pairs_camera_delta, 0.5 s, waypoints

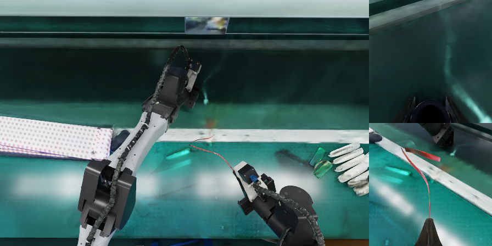R 144 142 589, -44 -48 76, 81 -57 12, 1. L 26 -131 767, 40 -41 82, 85 49 -17, 41. Camera 683, 0 -35 -94

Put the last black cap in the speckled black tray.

R: position x=-17 y=+50 z=+43 rotation rx=-1.3 ry=-1.2 rz=-4.0 grip=-1 | L: position x=-5 y=+19 z=+22 rotation rx=-3.2 ry=-1.0 rz=+1.4 grip=-32
